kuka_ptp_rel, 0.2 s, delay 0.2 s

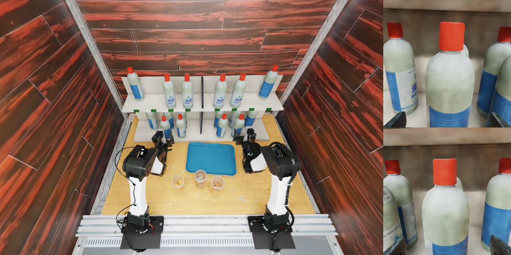R joints 9 120 39 88 4 0, 485 -243 146, 99 8 11, 8 -100 -1, 81. L joints -13 121 38 89 -13 0, 477 238 137, 100 1 9, 1 -100 2, 81. Camera -107 63 902, 63 1 -78, 0 -100 -1

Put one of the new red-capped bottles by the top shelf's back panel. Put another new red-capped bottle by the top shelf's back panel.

R: PTP_REL {A1 0.01, A2 0.15, A3 -0.07, A4 -0.86, A5 0.00, A6 0.06}
R: GRIP(81.5)
L: PTP_REL {A1 0.00, A2 0.46, A3 -0.09, A4 -0.55, A5 0.00, A6 0.02}
L: GRIP(81.4)
